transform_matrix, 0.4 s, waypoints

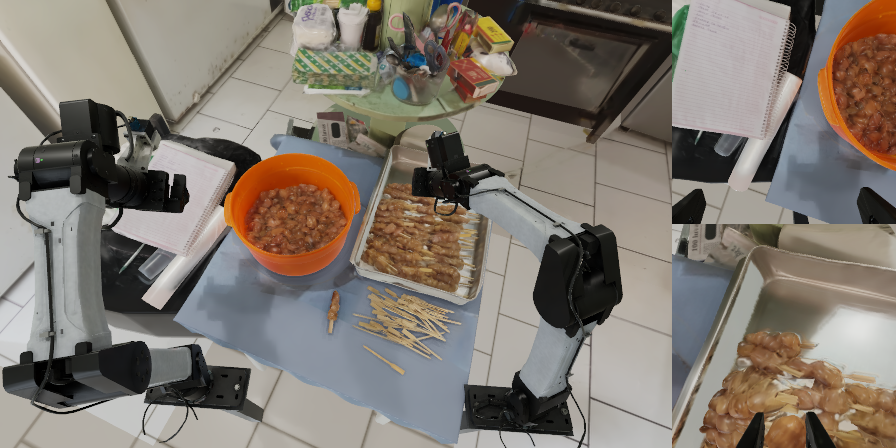R 482 -145 139, 63 12 -77, 6 -99 -10, 27. L 276 390 307, 48 3 -88, 1 -100 -3, 95. Camera -105 41 853, 53 3 -85, 7 -100 1
right matrix: 0.774 0.056 0.630 0.482 -0.023 -0.993 0.116 -0.145 0.632 -0.104 -0.768 0.139; gripper: 0.027
left matrix: 0.876 0.011 0.482 0.276 -0.003 -1.000 0.029 0.390 0.483 -0.026 -0.875 0.307; gripper: 0.095

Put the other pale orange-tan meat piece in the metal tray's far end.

right matrix: 0.763 -0.226 0.606 0.568 -0.204 -0.973 -0.107 -0.255 0.614 -0.041 -0.788 0.073; gripper: 0.022
left matrix: 0.876 0.011 0.482 0.276 -0.003 -1.000 0.028 0.390 0.483 -0.026 -0.875 0.307
